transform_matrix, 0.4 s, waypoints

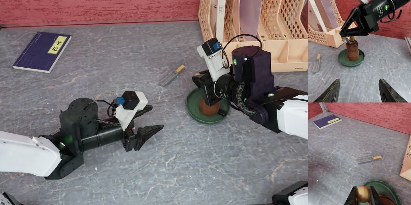R 333 -136 157, 72 47 -51, 54 -84 -1, 19. L 228 -11 139, 38 -90 -20, -92 -39 2, 60. Camera -117 4 714, 56 -3 -83, -5 -100 0
right matrix: 0.437 0.543 0.717 0.333 0.269 -0.840 0.472 -0.136 0.858 -0.013 -0.513 0.157; gripper: 0.019
left matrix: 0.090 -0.922 0.377 0.228 -0.176 -0.387 -0.905 -0.011 0.980 0.015 -0.197 0.139; gripper: 0.060

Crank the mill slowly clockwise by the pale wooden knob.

right matrix: 0.444 0.519 0.730 0.350 0.256 -0.855 0.452 -0.141 0.859 -0.013 -0.512 0.161; gripper: 0.000
left matrix: 0.091 -0.921 0.379 0.228 -0.176 -0.389 -0.904 -0.011 0.980 0.016 -0.198 0.138
